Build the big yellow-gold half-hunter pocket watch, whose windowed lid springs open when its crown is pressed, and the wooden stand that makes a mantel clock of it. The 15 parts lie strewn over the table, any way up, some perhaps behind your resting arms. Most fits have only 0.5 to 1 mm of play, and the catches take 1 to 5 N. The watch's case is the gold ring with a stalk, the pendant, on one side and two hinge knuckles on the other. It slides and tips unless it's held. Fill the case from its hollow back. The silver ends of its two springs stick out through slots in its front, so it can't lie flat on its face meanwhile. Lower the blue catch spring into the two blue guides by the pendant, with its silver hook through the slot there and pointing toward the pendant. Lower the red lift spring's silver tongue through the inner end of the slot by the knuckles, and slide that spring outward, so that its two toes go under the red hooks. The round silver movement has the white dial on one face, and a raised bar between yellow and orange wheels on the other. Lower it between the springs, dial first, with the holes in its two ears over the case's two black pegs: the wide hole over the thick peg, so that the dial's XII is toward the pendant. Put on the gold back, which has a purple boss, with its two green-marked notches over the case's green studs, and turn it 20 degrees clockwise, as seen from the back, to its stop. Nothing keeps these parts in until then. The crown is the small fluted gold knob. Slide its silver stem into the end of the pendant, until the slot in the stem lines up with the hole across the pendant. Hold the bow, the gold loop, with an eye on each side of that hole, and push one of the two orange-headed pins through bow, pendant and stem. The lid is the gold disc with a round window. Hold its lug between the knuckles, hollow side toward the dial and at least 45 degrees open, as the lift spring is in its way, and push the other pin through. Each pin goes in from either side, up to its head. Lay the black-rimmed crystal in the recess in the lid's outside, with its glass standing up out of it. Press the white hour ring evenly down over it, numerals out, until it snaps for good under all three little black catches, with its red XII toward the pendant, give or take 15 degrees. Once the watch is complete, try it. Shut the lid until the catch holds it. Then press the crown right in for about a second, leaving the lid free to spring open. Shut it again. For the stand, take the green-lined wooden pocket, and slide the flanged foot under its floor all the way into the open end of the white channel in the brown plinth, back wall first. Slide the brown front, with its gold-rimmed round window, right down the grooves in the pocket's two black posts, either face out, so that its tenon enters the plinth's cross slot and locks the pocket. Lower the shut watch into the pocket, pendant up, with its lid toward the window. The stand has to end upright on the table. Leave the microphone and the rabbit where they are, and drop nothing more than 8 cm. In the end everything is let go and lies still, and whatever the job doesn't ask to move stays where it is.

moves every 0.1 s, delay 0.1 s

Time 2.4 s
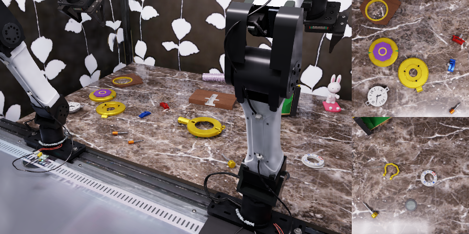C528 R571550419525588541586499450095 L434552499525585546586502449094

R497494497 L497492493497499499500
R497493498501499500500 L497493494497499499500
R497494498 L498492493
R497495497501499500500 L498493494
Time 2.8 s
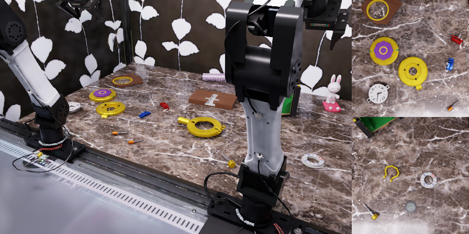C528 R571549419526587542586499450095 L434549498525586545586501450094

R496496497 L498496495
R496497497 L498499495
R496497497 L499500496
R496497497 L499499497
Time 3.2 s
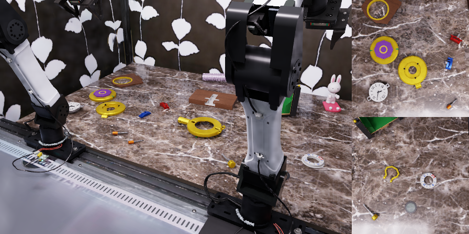C528 R571549419526587542586499450095 L433548498525586545587501450094

R496497497 L500499497
R497497497 L500499498
R497498498
R498499498
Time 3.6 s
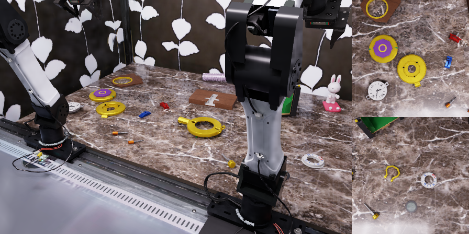C528 R571548419526587543587499450095 L433548497525586544587500450094

hold
hold
hold
hold
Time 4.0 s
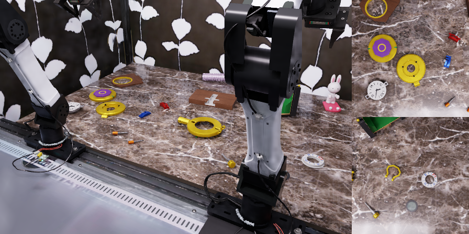C528 R570548419526586543587499451095 L433548497525586543586500450094

hold
R497500509501500499500 L509500501501499499500
R493500518 L519500502502499499500
R484502527502495499500 L531501499502505499500
R479503533502492499500 L538502498503508499500
R477504536502491499500 L540503497503510499500
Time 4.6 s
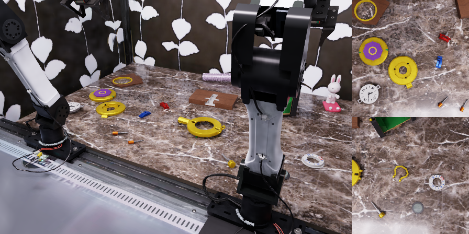C528 R565548423522586546590500457095 L440548495529586541583498445094

R485505528501495499500 L529503500503506500500
R484506528500495499500 L530505500502506500500
R481507530500493499500 L534506498502508501500
R474508535500489499500 L541507494502511501500
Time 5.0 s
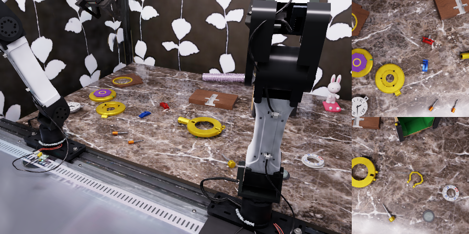C528 R557548431516586549595501469095 L451548492535586538576498435094

R483506527501493499500 L531505497502508500500
R484506526501494499500 L528504498502507500500
R483505524501495499500 L526503497503506500500
R480507525500493499500 L528504495502508500500
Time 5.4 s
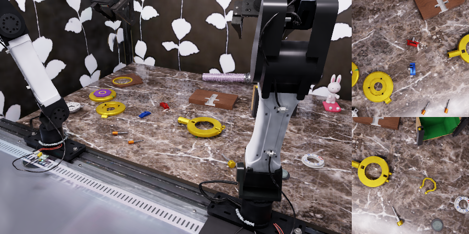C528 R550550438509586551598501480095 L461550489538586533568498426094

R487506520500496499500 L521503498502505500500
R491504518500498498500 L517501500503504500500
R491502515501498498500 L516499499503504499500
R490501516501497498500 L517499498503504499500
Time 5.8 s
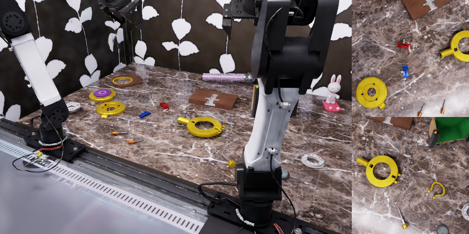C528 R544552443506587549599501488095 L468552487540587529562498422094

R491501515501498499500 L516499499502504499500
R493500514501498499500 L514499500502503499500
R493500513 L513499500502503499500
R493500513502498499500 L513499499502504499500
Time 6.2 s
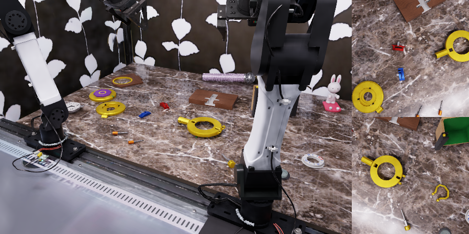C528 R542553445504587549600500492095 L471553486540587528559498419094

R492500513 L513499498502504499500
R494500512502499499500 L512498499502503499500
R495500511 L509498499503503499500
R498500509 L507497501503502499500
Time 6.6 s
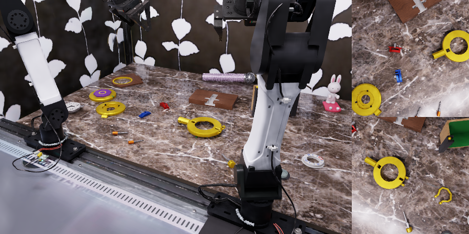C528 R540553447502587549600500494095 L474553485541587526557498418094

R498499508 L505498501
R499499508 L504498501
R499499507 L504498501
R500499507 L504498501
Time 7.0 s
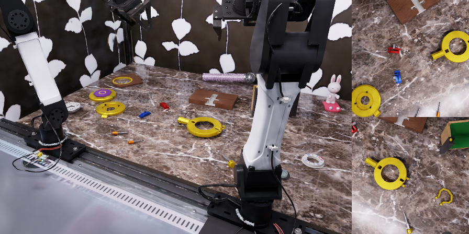C528 R539553448502587549600500495095 L474553485541587526557498418094

R500500505 L503498502
R501499502 L502499502
R501500500 L501500502
R501500500
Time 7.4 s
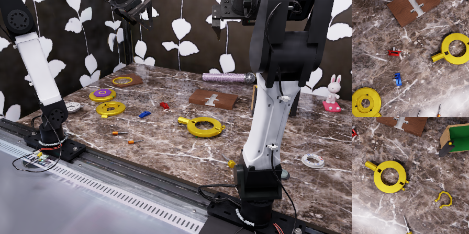C528 R539553449503586550600500494095 L475552485542586528556499417094

hold
hold
hold
R497505506501491498460
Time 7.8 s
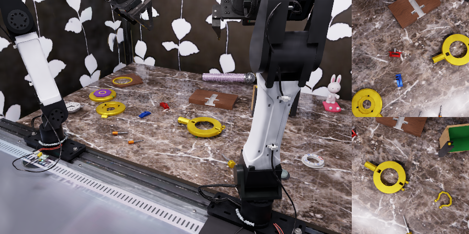C528 R539553449504586550600500494095 L475552486542586528556500417094

R494511512502483497460
R494526513499478496477
R495539510496475496500
R497534506496480497500
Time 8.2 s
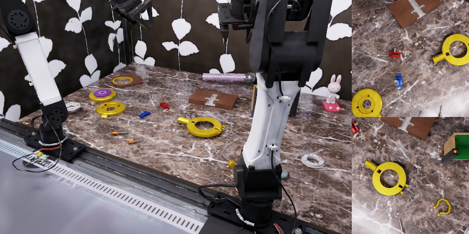C528 R538557452501587550600496506055 L475552486542586528556500417094

R497534505497479497500
R495535506497478497500
R496532504497481497500
R496535505496480497500
